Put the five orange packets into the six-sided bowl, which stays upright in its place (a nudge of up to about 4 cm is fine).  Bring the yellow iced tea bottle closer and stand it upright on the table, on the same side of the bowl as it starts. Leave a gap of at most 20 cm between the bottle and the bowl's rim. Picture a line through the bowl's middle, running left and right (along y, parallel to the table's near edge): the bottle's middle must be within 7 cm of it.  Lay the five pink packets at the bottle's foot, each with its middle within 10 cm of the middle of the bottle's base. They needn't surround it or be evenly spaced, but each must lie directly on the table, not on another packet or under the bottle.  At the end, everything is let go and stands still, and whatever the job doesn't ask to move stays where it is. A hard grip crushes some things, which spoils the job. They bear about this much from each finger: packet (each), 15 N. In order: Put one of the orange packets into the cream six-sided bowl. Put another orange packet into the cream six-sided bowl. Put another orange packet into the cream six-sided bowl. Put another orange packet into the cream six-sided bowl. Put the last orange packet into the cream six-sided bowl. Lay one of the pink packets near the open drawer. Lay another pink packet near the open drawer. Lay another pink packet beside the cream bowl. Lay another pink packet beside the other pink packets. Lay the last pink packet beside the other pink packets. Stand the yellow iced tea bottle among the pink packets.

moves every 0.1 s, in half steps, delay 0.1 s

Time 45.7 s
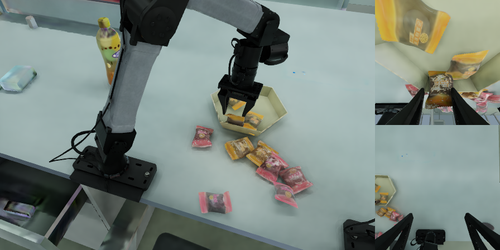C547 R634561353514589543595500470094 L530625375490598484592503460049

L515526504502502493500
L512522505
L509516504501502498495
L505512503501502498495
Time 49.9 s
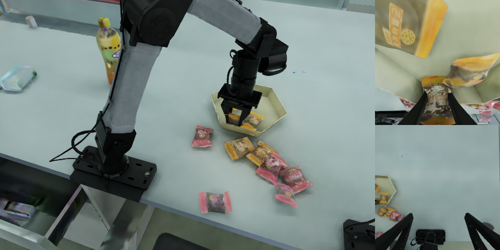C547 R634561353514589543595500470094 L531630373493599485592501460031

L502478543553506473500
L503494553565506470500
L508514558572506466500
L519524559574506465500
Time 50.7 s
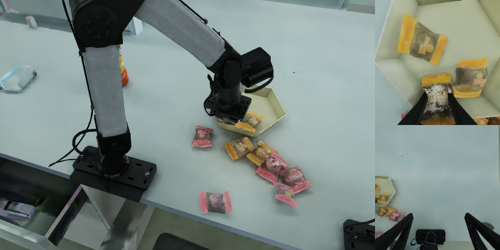C547 R634561353514589543595500470094 L529632379516593532588501453031

L518496531523498486500
L514496523516498490500
L509496518513500493500
L505498513511500495500
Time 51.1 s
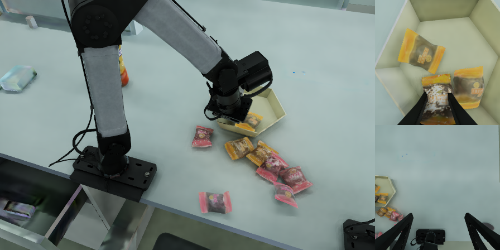C547 R634561353514589543595500470094 L531632381521589540588500453031

L501500512510500498500
L500500510510500498500
L500500508508500498500
L501498506
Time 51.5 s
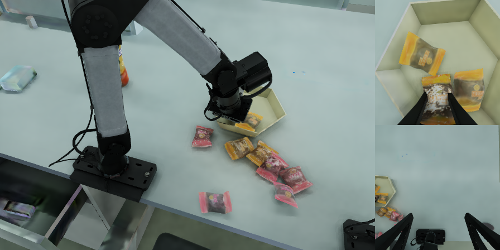C547 R634561353514589543595500470094 L531632382522588542589500453031

L503498503
hold
hold
hold
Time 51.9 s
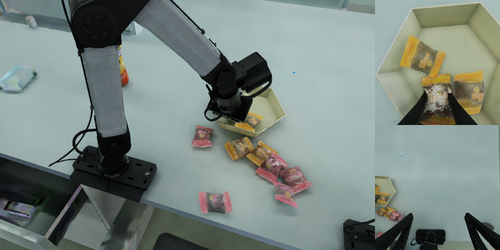C547 R634561353514589543595500470094 L532632383523587544588500453031

hold
L498500499498500500514
L498500499498500500514
L498500499498500500508
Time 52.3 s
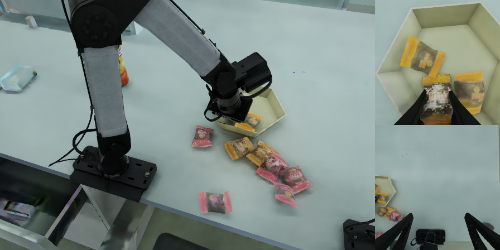C547 R634561353514589543595500470094 L532632383523587544588500453040

hold
hold
hold
L500476498
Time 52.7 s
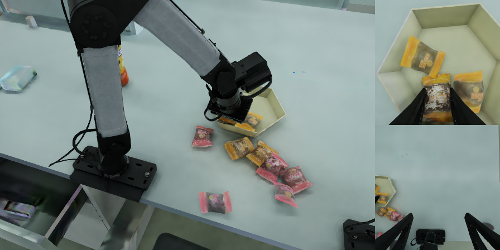C547 R634561353514589543595500470094 L532632383523587544588500453044

L500450498
L503412497
L510382500500502498500
L505406472491518515500
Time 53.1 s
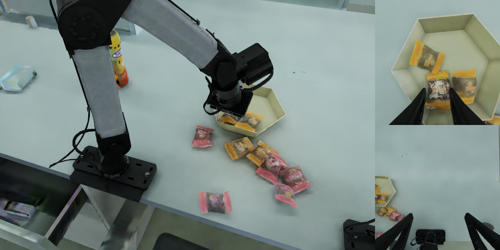C547 R634561353514589543595500470094 L531624383523586545588500453044

L496444443481534533500
L486492390464566556515
L481516354450588572515
L478548349445596569509
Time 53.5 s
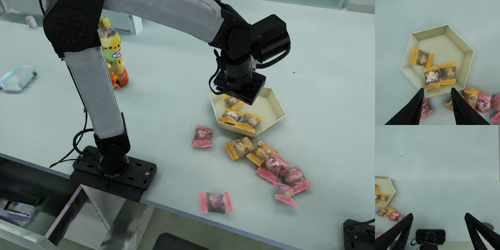C547 R634561353514589543595500470094 L535611375522591534578505437054

L476568358443592563500
L469578398455566544500
L480572435468542528500
L490548467481522513500
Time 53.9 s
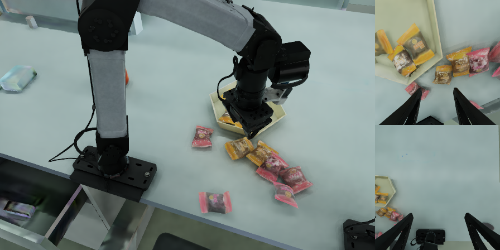C547 R634561353514589543595500470094 L533619357505600508546505411059

L495538481489512507500
L499528488493506504500
L500522492495502503500
L501518494495500505500
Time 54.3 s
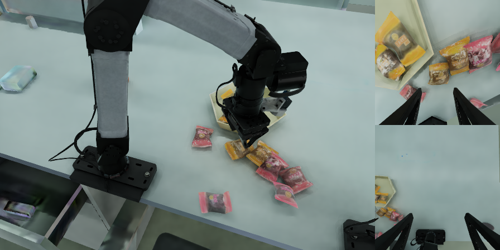C547 R634561353514589543595500470094 L532623354502600502537502407059

L501516494495500505500
L499516494495500505500
L499516494495500505500
L499514496495500505500
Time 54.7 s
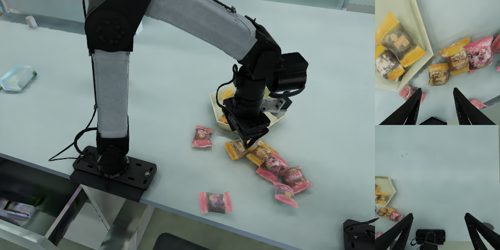C547 R634561353514589543595500470094 L532624354501600502537501407059

L501508496
hold
L502498500
L502496501
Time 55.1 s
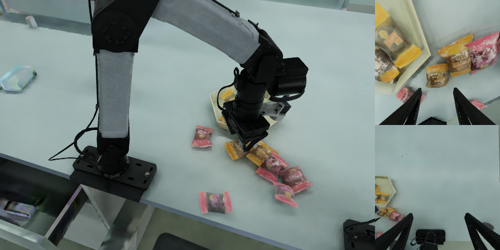C547 R634561353514589543595500470094 L532626353499600500537500407059

L502496501
L502496501
L502496501
hold
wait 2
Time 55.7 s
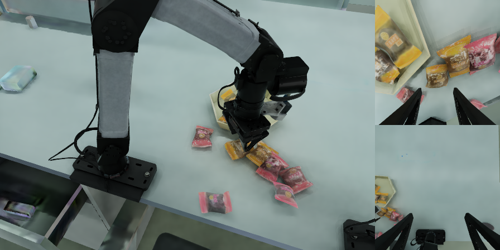C547 R634561353514589543595500470094 L532625353499600500537500407059

hold
L498510500
L498520500
L498538500502498500495
L496554499500498500495
L492560500500498502495
L496554501500498500495
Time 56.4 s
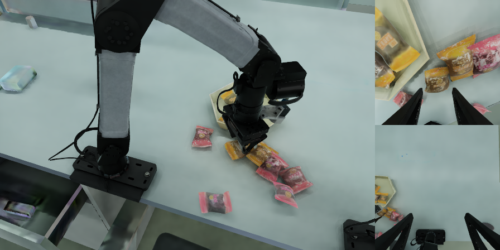C547 R634561353514589543595500470094 L532629353499600500537500407054

L502536501501498498495
L502526501501498498495
L500518500500498498495
L496516499500498500495
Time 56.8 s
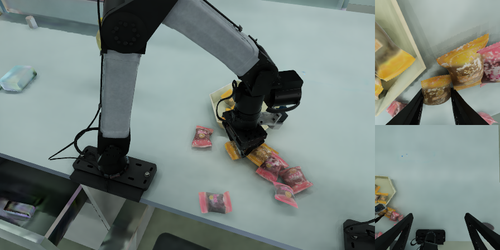C547 R634561353514589543595500470094 L532633353500600500537500407048

L491514498500498502495
L491514498500498502495
L489514498499498502495
L490514500499498502495
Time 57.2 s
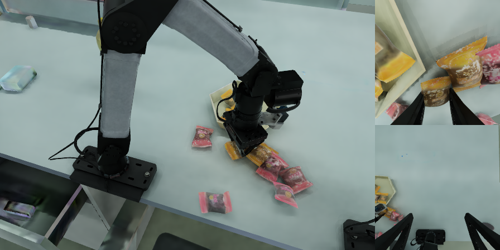C547 R634561353514589543595500470094 L533634353501600500537500407041

L491510498499498502495
L498506499500498502495
L500504500500498500495
L500502500500498500495
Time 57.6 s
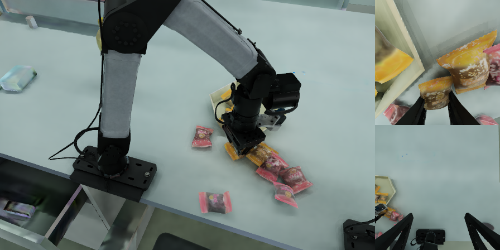C547 R634561353514589543595500470094 L531635353500600500537500407034

L500502500500498500495
L500500500500500502495
L500500500500500500495
hold
